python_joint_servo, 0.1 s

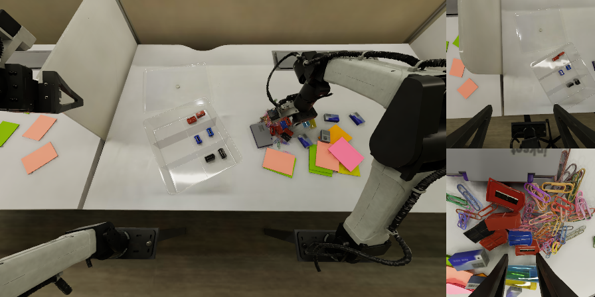R joints 9 125 98 -62 1 -97, 415 -250 26, 1 -1 -100, 96 28 1, 43. L joints 12 77 97 -84 7 12, 275 348 296, 46 -2 -89, -3 -100 1, 94. Camera 57 5 554, 41 1 -91, 1 -100 -1
right.servo_j([0.150, 2.189, 1.702, -1.075, 0.013, -1.702])
right.gripper.move(0.043)
left.servo_j([0.206, 1.344, 1.695, -1.460, 0.118, 0.205])
left.gripper.move(0.094)

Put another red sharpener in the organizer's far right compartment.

right.servo_j([0.151, 2.232, 1.730, -1.077, 0.011, -1.718])
right.gripper.move(0.042)
